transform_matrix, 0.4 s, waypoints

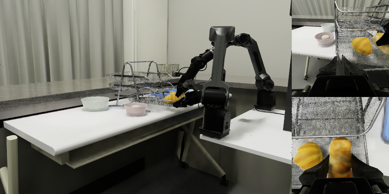R 382 -19 72, 49 13 -86, 21 -98 -2, 50. L 278 146 59, 91 17 -38, 19 -98 1, 17. Camera -384 1097 301, 66 -73 -18, -74 -68 0
right matrix: 0.848 0.209 0.488 0.382 0.168 -0.978 0.126 -0.019 0.503 -0.025 -0.864 0.072; gripper: 0.050
left matrix: 0.369 0.185 0.911 0.278 0.078 -0.983 0.168 0.146 0.926 0.009 -0.377 0.059; gripper: 0.017

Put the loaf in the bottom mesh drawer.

right matrix: 0.847 0.217 0.485 0.383 0.187 -0.976 0.111 -0.021 0.497 -0.003 -0.868 0.066; gripper: 0.009
left matrix: 0.369 0.186 0.911 0.278 0.079 -0.983 0.169 0.146 0.926 0.010 -0.377 0.059; gripper: 0.012
